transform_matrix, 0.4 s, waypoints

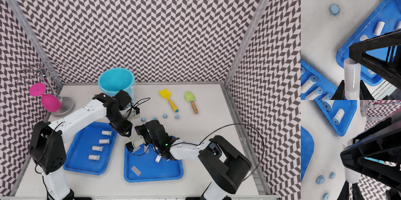R 320 13 124, 64 64 -43, 33 28 90, 6. L 287 58 129, -5 -27 -96, -66 -71 24, 22. Camera -124 -63 881, 64 1 -77, 0 -100 -1
right matrix: -0.695 0.327 0.641 0.320 0.719 0.280 0.637 0.013 0.029 0.903 -0.429 0.124; gripper: 0.006
left matrix: 0.751 -0.658 -0.055 0.287 -0.645 -0.714 -0.273 0.058 0.140 0.240 -0.960 0.129; gripper: 0.022

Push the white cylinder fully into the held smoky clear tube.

right matrix: -0.709 0.337 0.620 0.316 0.705 0.301 0.642 0.014 0.030 0.892 -0.451 0.120
left matrix: 0.747 -0.663 -0.047 0.288 -0.647 -0.710 -0.276 0.057 0.150 0.237 -0.960 0.129; gripper: 0.017
